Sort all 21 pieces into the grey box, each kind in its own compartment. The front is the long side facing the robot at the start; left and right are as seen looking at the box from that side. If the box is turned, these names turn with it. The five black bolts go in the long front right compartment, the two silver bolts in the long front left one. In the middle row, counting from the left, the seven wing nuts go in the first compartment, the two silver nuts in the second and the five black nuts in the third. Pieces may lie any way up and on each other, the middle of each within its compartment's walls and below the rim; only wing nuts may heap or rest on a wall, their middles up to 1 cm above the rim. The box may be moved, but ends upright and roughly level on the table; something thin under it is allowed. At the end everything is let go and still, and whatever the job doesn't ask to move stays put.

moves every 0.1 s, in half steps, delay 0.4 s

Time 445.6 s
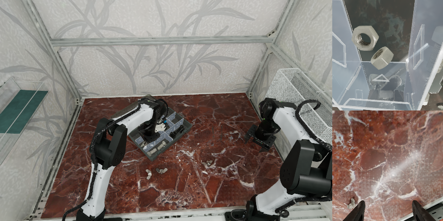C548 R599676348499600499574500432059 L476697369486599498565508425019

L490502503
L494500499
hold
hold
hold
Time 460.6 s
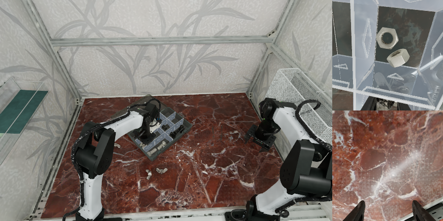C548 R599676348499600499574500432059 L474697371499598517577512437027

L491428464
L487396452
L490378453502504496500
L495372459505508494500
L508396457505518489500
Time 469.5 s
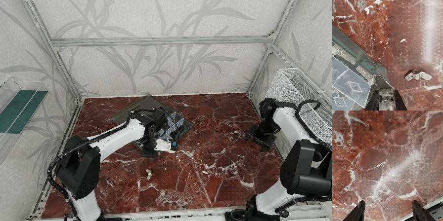C548 R599676348499600499574500432059 L486684346511599503492504400017

L450480554494530529490
L445482553492534533490
L458484544493528528490
L456494538492530530490
L452498533488532534490
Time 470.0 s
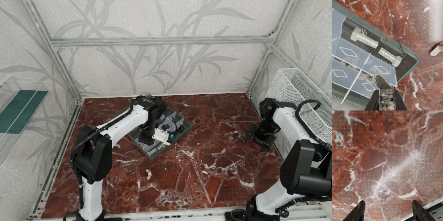C548 R599676348499600499574500432059 L480681359496600504474503404017

L465514523490530530490
L473530507490524527490
L476524488491516522490
L484524485495510514490
L491528484496506508490
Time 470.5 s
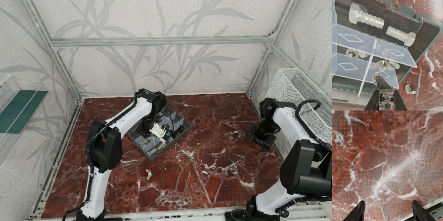C548 R599676348499600499574500432059 L476682370482598504456495410017

L497528482498504507490
L502516489
L504510492
L501506492
L498504491
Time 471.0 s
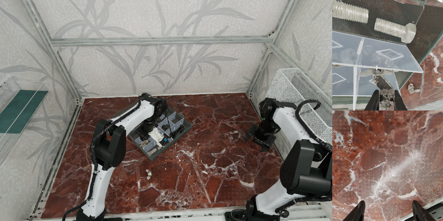C548 R599676348499600499574500432059 L472689369473596501450486414017

L498504491
L498502491
L500498493
L500496497
L501490502503496498490
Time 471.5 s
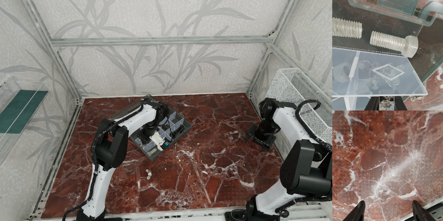C548 R599676348499600499574500432059 L473694367472596501448486416017

L501490502503496498490
L501490502503496498490
L501490502503496498490
L501490502503496498490
L501490502
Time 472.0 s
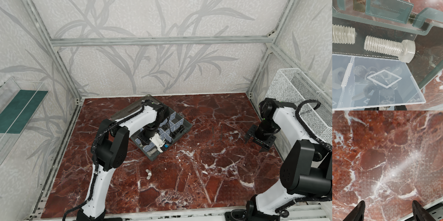C548 R599676348499600499574500432059 L473695366471596500448484416017

L501490502
L500490500
L500492500
L500492500
L499494498
L498498497
L496498495
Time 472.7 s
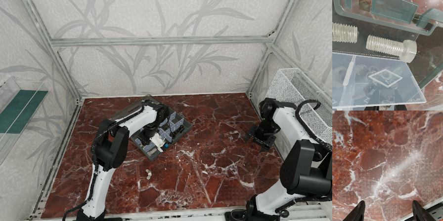C548 R599676348499600499574500432059 L473695366471596501450485415017

L496500495
L496500495
L496498495
L498500494
L496500495
L498500497
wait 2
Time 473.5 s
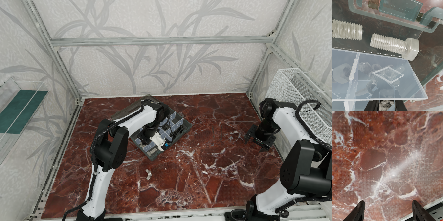C548 R599676348499600499574500432059 L473694367472596502450487415017

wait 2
L500500500500500500514
L500498500500500500508
L500498500500500500506
L501498504
L497478512
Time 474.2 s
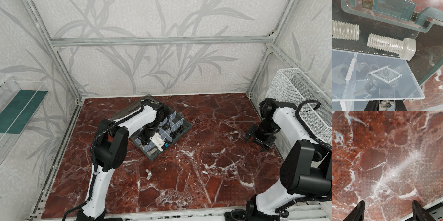C548 R599676348499600499574500432059 L473694367471596501450486415017

L493456520
L490430530
L483418535
L467438522501488494500
L456468508499478488500
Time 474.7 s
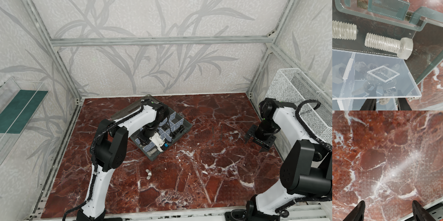C548 R599676348499600499574500432059 L473692366471596501450485415024

L439500495499468481505
L435504496505462474505
L434506501511458467516
L438512511516456464513
L442524515514456462520
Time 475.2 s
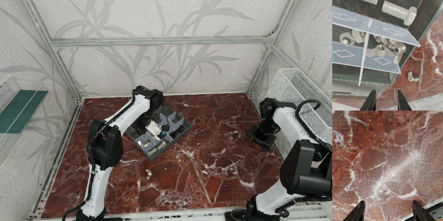C548 R599676348499600499574500432059 L468679372476597503454492412025

L443532514514458462513
L445536516514458462516
L446536517514458462509
L448536521512458462505
L448538521510458460500
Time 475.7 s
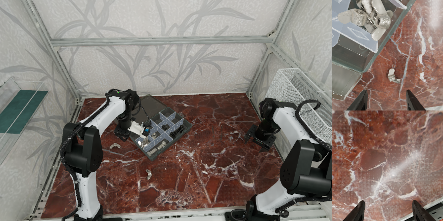C548 R599676348499600499574500432059 L451681367491600500480498402050

L456542518508458460500
L462542516507460462500
L483528520509472471500
L501528524507476472500
L509534526505478474500
